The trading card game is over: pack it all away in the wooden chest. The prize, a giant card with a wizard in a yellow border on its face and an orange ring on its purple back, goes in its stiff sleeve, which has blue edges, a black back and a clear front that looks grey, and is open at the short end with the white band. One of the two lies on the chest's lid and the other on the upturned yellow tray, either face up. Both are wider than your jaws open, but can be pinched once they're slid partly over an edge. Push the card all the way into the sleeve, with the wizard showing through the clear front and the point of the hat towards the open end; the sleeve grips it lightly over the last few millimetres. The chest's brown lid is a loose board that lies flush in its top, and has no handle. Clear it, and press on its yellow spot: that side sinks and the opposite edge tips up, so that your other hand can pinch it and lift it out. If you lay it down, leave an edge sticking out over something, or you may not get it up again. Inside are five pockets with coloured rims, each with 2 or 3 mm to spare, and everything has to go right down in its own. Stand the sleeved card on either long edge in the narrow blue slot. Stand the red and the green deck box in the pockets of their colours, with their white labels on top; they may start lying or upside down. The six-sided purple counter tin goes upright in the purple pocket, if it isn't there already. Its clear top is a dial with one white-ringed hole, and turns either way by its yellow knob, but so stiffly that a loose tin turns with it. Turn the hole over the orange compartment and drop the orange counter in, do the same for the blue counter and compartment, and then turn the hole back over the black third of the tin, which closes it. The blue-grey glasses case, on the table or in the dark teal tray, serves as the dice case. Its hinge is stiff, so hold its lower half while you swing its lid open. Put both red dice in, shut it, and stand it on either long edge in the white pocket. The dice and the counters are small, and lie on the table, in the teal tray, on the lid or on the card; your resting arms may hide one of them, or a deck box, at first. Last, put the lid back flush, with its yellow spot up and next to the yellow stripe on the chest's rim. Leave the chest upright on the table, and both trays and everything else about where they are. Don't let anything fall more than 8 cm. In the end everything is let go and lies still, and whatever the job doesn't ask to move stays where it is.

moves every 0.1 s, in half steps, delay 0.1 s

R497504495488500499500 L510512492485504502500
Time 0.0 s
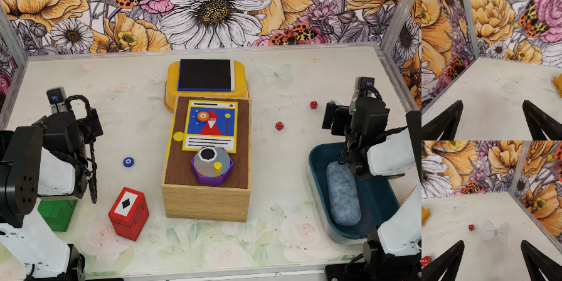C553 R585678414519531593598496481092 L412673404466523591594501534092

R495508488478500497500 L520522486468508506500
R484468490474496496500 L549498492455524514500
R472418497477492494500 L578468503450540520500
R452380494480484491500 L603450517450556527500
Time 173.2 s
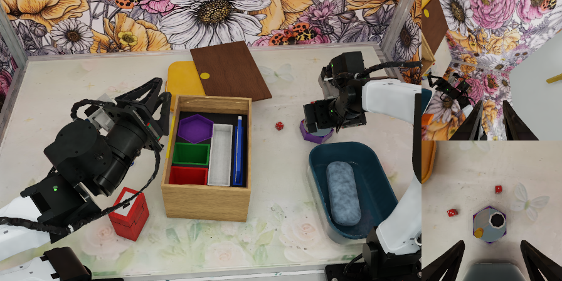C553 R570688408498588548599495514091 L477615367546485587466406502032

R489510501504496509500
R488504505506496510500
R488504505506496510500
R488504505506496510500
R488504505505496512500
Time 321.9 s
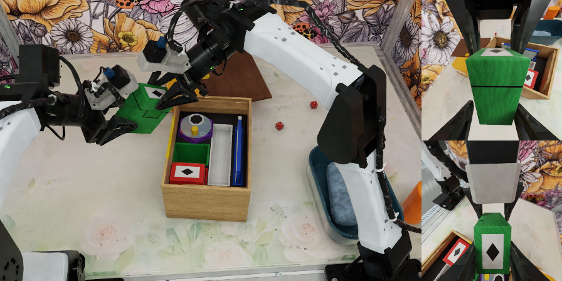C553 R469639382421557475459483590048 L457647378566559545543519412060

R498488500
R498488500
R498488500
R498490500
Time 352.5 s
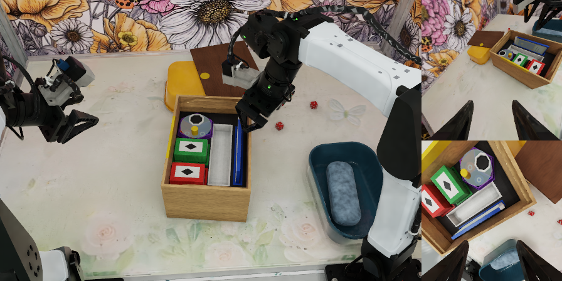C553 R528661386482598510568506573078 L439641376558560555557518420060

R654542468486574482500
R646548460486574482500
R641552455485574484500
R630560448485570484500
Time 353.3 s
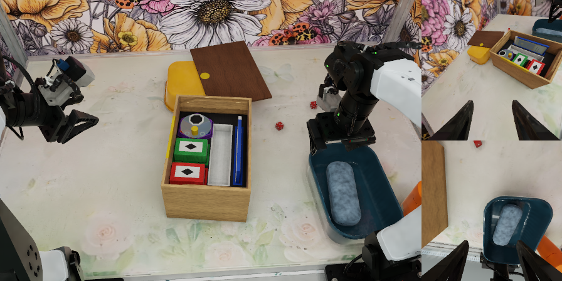C553 R566674371495600506599505511078 L439641376558560555557518420060

R565578454491538487500
R550572457488526489500
R539564458488518489500
R530542470490510491500
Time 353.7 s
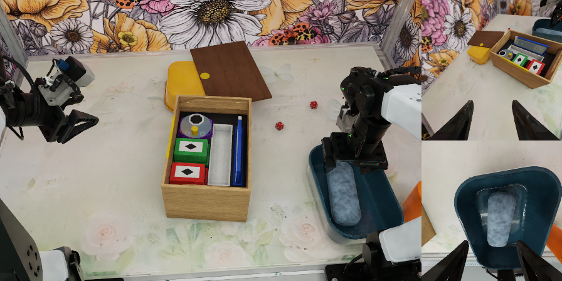C553 R572682365497600504600503496078 L439641376558560555557518420060

R524528479492506492500
R520518484492504492500
R519518482492504492500
R519518480490502491500
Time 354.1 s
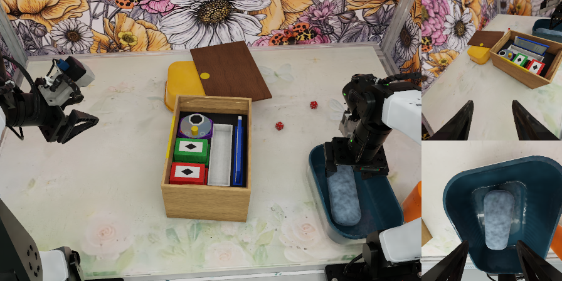C553 R572684365497600504600503494078 L439641376558560555557518420060

R519518480490502491500
R517516482492502492500
R512512484491502494500
R507508489495500497500
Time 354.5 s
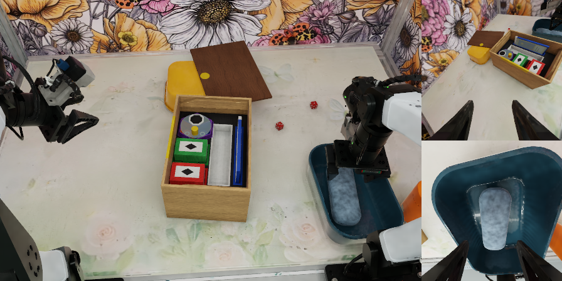C553 R574686363500600502600500493078 L439641376558560555557518420060

R504504493
R501504494
R501502496
hold
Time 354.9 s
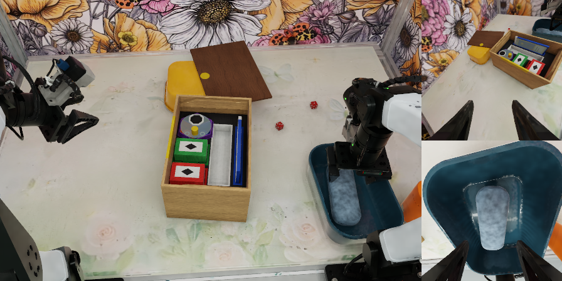C553 R575686363501600501600499493078 L439641376558560555557518420060

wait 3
R499506504
R498514510504498501500
R498526510
R498534510506498501500
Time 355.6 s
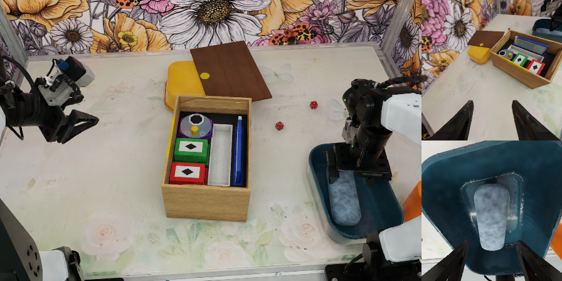C553 R575689362501600499600499492078 L439641376558560555557518420060

R499526514508498502500
R498522516508498502500
R498518518508498502500
R496516516506498501500
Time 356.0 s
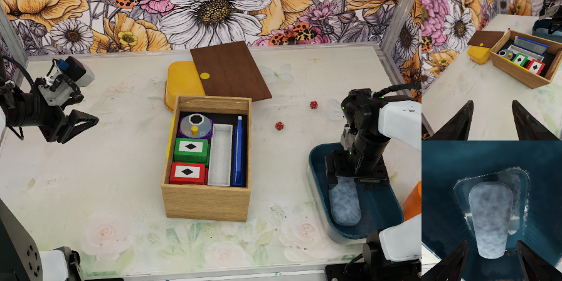C553 R575693362501600499600499493078 L439641376558560555557518420060

R497516512
R498516510
R498516508
R499514506502500500500
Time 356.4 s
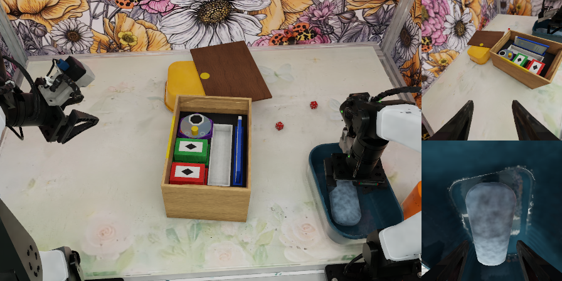C553 R575696361501600499600499493078 L439641376558560555557518420060

R499510506
R498506508
R498502508
R498500510
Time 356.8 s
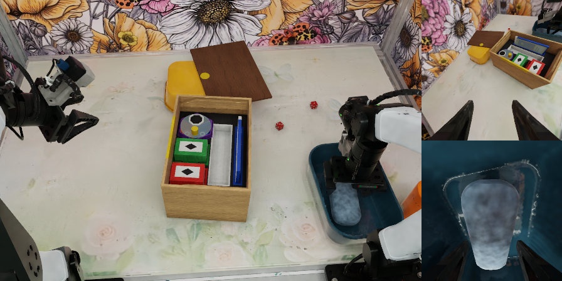C553 R575697361501600498600499493078 L439641376558560555557518420060

R498500508
R498500508
R499500506
R497500505
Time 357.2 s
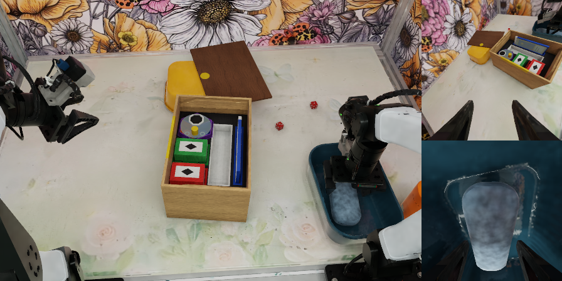C553 R575697362501600499600499493078 L439641376558560555557518420060

hold
hold
hold
R500500500498500500460
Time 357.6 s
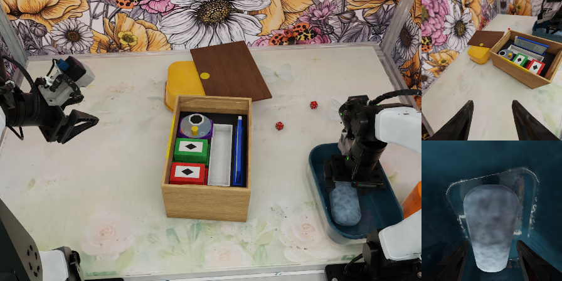C553 R575697362501600500600499493078 L439641376558560555557518420060

R500500500498500500460
R500500498498500500460
R500500500498500500460
R500500500500500500460
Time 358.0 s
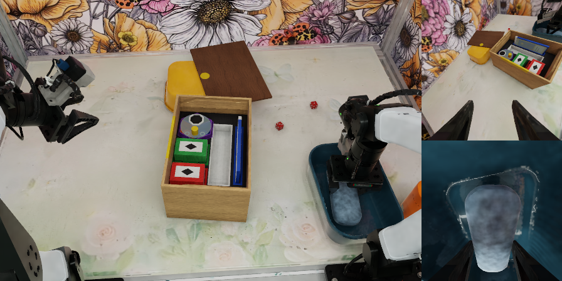C553 R575697362501600500600499493061 L439641376558560555557518420060

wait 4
R502490490494500499490 L497502503500498502500
R503480480490500498490 L493502504501496504500
R503454478490500500490 L493502527506494516500
R502430476490500500490 L494500548513494530500
R494402492497504503490 L521504580526496544500
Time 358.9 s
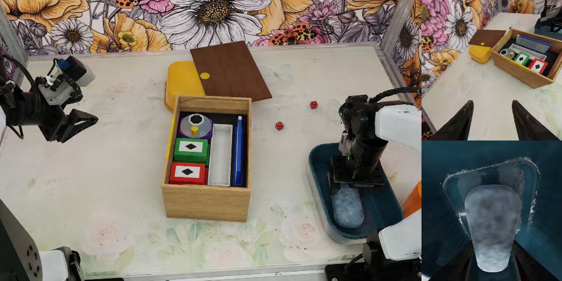C553 R576694360502600494600498493061 L439642378555562556556522420060

R485386502504506509490 L541504607536498552500
R462386519509514521490 L569506612546496548500
R441392531510522533490 L582506609550492541500
R422404540510526544490 L595498590555488528525
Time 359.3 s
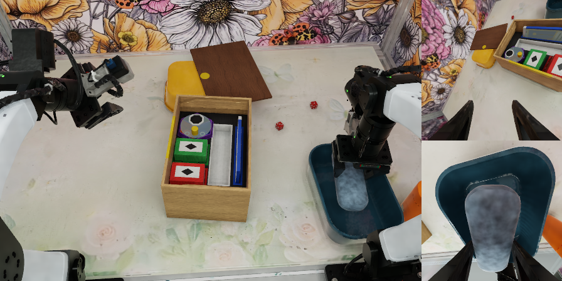C553 R574680364498600499599502489061 L451645388547565560542543420060

R410412546510530550490 L604480579561484519525
R402422546505528553490 L610464556563482505513
R399422543505526555490 L616452541563480495500
R398416545504524557490 L613440518562480482500
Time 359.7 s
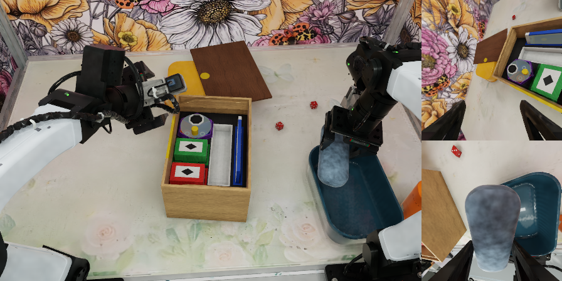C553 R561668372477597505594524474061 L476649393543554572531566432084

R398410545504524559490 L611434503561480472500
R399406543502520558490 L604428480557478461500
R401406541500518558490 L597422464553478451500
R408408537501512556490 L588420446547480444500
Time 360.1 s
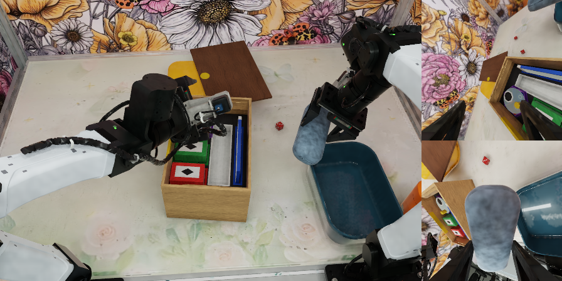C553 R549658379457590508582542462061 L498648386549533581535577447084

R416410533502510552490 L578418435541482436500
R427416527505506547490 L564428432531484433500
R435422523506502541490 L555436429523488432500
R448434518509500531490 L546452448515490440500
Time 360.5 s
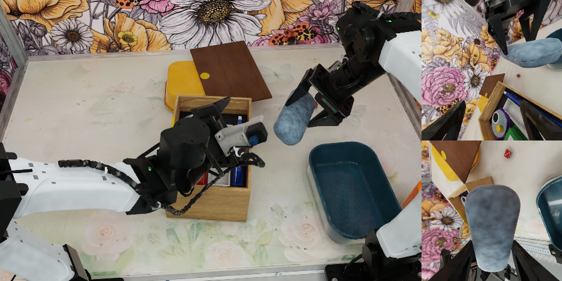C553 R541651382443582508571554455061 L515645371555511583550575456084

R459442517510498525490 L542466463511494447500
R468452511512496519490 L531484491506494460500
R475458510512496517490 L523498508502494474500
R477460509515494516490 L510488511503494480500
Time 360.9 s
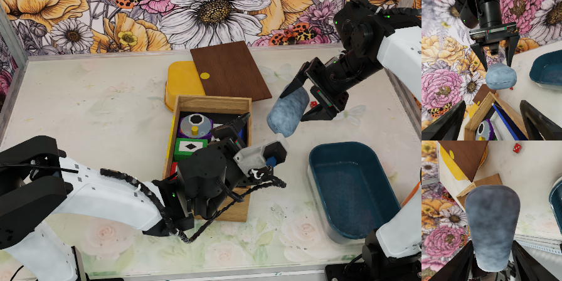C553 R539648383440580508568556453061 L523648367557503582558569457084

R477462509515494516490 L502474509503494480500
R477462509515494516490 L496462507505494481500
R480464507513494514490 L496462507505494481500
R486470505510496509490 L496466507502494482500
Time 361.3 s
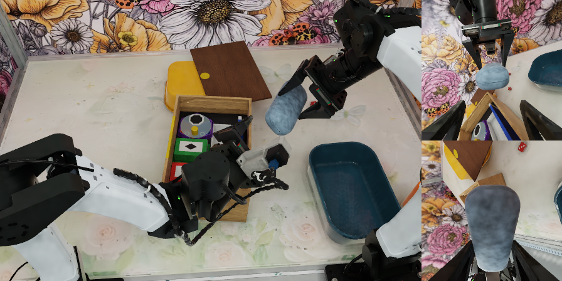C553 R537646384437577510566560455061 L523649367557502582559569457084

R492480500507498506490 L496468507502494484500
R499490498 L497474505501494486500
R501494496 L499478504502496490500
R503498497 L500484502501498494500
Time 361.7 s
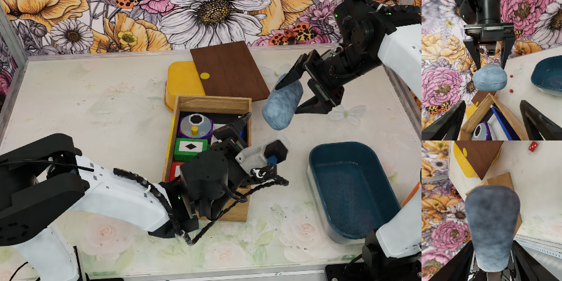C553 R536644385435575511565563458061 L523645368555498583564565459084

L502494500
hold
R502504499
R502504499
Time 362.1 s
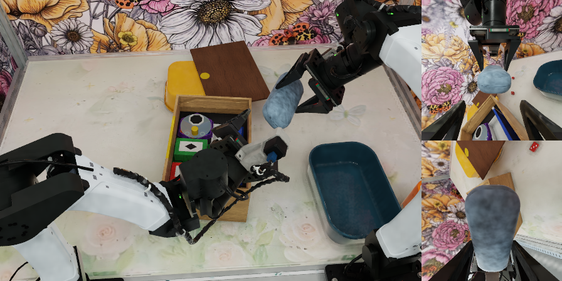C553 R536643385435575512565563458061 L523644368555497584565564460084

R502504499
R502504499
R502504499
R502504499
R502504499
R502504499
R502504499
R502504499
R502504499
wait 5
L505498505
L510498511
L519498521500502500500
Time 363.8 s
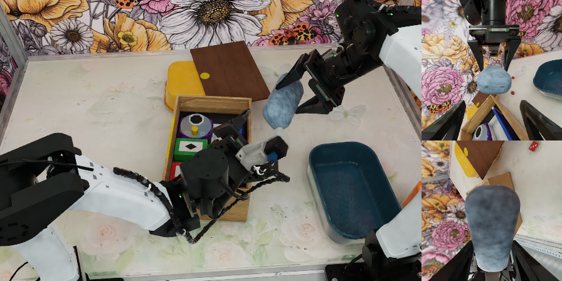C553 R536643385435575511565563458061 L524644368555497584565564460084

L525502531
L519504523
L517504525498504500500
L515504522
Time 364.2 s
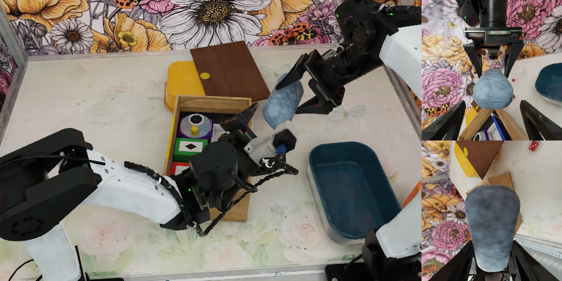C553 R536644385435575511565563458061 L527644371555497584565565460084

L517502525
L513504522
L512504517
L512504519
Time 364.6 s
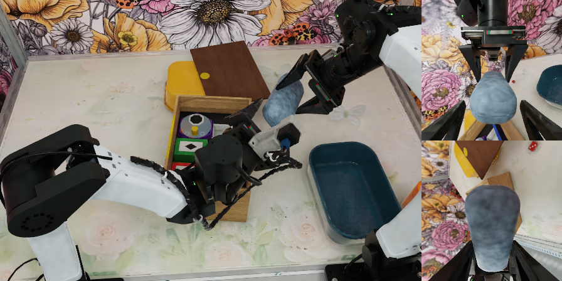C553 R536644384435575511565563458061 L529643374556497583565564459084

L510504519
L508504518
L508504516
L507504514
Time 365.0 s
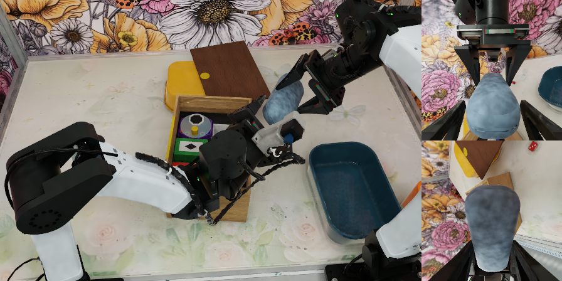C553 R536644385435575511565563458061 L531643377556497583565564459084

L504504509
L500504506
L499504506
L499504506
L499504506
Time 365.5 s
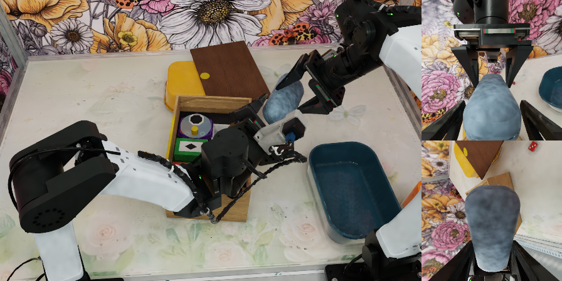C553 R536644385435575511565563458061 L532643377556497583564564459084

L499502506
hold
hold
hold
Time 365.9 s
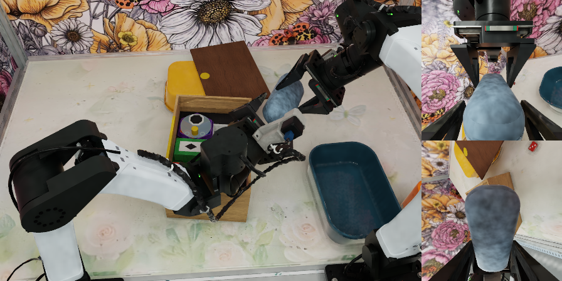C553 R536644384435575511565563458061 L531644378556497583564564458084

L500500500500500500460
L500500500500500500460
L500500500500500500460
L500500500500500500460
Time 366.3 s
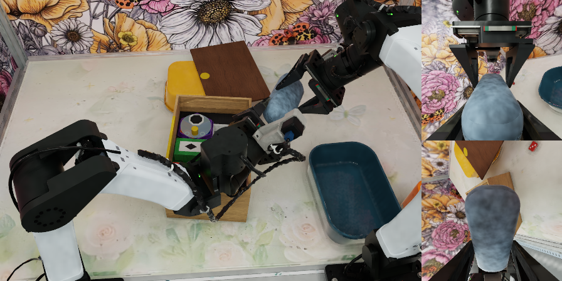C553 R536644385435575511565563458061 L532644378557498582564564458063

L498500500500500500460
L498500500500500500460
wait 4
R502498500
R502496499
R509490498
R511484497
R516478496
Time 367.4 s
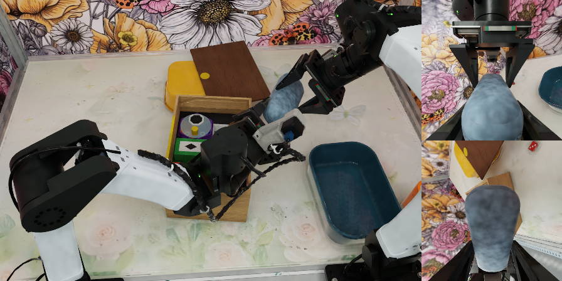C553 R536644384435575511565563457061 L532644378557498582564564457063

R520474495
R517474496 L498502501
R515476499504496501490 L495506505501494504490
R512478503506496500490 L490508508499492506490
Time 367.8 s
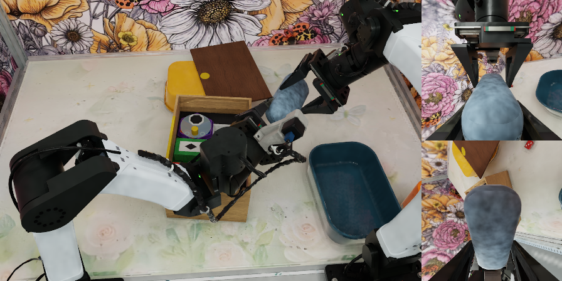C553 R538642383435575510565562456061 L533642376560496580564563456063

R509480506506496500490 L489510510499492506490
R509484506506498500490 L489514510499492506490
R509486506506498500490 L487516509498492508490
R506488508506498500490 L487516511498492508490
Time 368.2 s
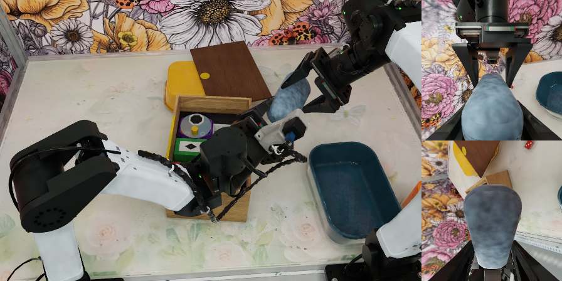C553 R538641383435575510565562456061 L533642376560495580564563456063

R506488508506498500490 L487516509498492508490
R506488508 L489516510496492507490
R506490508 L489518510496492507490
R509488506 L487518509496492507490
R511486507 L487518509496492507490
R513484505 L487518509496492507490
R515480506 L487518511496492507490
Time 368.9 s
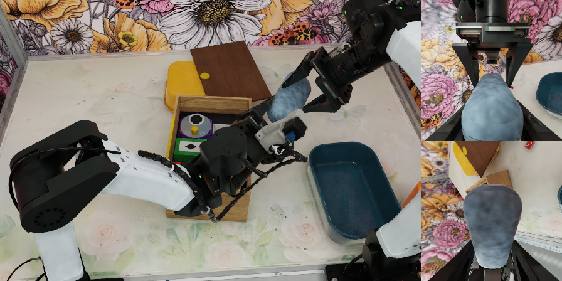C553 R538640383435575510565562457061 L534641376560494580565562456063

R517482506 L487522511496492509490
R517484506 L485526511496492509490
R515490508 L484530513495492511490
R513492507 L484532513495490511490
